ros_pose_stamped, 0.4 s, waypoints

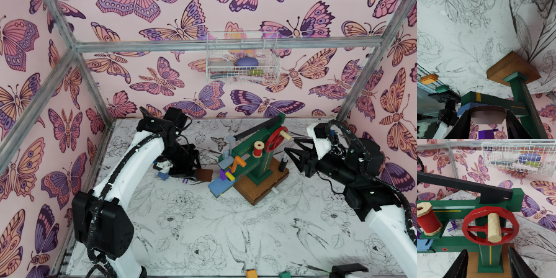R 328 -172 313, 74 64 -22, 65 -76 -3, 45. L 300 118 216, 0 -46 -89, 98 -18 10, 41. Camera -108 70 880, 64 1 -77, 0 -100 -2
right_pose: {position: {x: 0.3276, y: -0.1721, z: 0.3133}, orientation: {x: -0.735, y: -0.262, z: -0.583, w: 0.227}}
right_gripper: {position: 0.0446}
left_pose: {position: {x: 0.3004, y: 0.1182, z: 0.2162}, orientation: {x: 0.753, y: 0.613, z: -0.150, w: 0.186}}
left_gripper: {position: 0.0411}

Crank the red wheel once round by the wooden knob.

right_pose: {position: {x: 0.3491, y: -0.1640, z: 0.3266}, orientation: {x: -0.721, y: -0.256, z: -0.608, w: 0.214}}
right_gripper: {position: 0.0455}
left_pose: {position: {x: 0.2969, y: 0.1049, z: 0.2200}, orientation: {x: 0.756, y: 0.612, z: -0.155, w: 0.176}}
left_gripper: {position: 0.0300}
